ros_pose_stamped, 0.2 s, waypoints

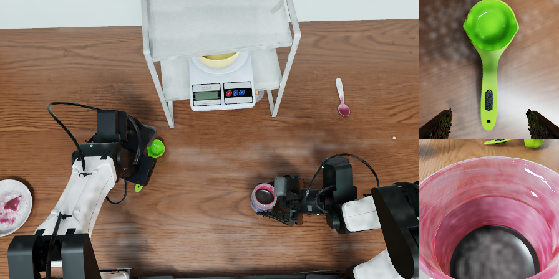R 206 -64 51, 12 93 -36, 99 -14 -2, 58. L 289 234 71, 23 -10 -97, -39 -92 0, 53. Camera 33 40 911, 36 3 -93, -1 -100 -3
right_pose: {position: {x: 0.2057, y: -0.0640, z: 0.0511}, orientation: {x: -0.626, y: -0.536, z: -0.423, w: 0.377}}
right_gripper: {position: 0.0582}
left_pose: {position: {x: 0.2890, y: 0.2343, z: 0.0712}, orientation: {x: 0.972, y: -0.199, z: 0.126, w: 0.025}}
left_gripper: {position: 0.0529}

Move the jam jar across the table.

right_pose: {position: {x: 0.2116, y: -0.0637, z: 0.0552}, orientation: {x: -0.628, y: -0.530, z: -0.430, w: 0.374}}
right_gripper: {position: 0.0179}
left_pose: {position: {x: 0.2890, y: 0.2343, z: 0.0710}, orientation: {x: 0.972, y: -0.200, z: 0.123, w: 0.029}}
left_gripper: {position: 0.0524}
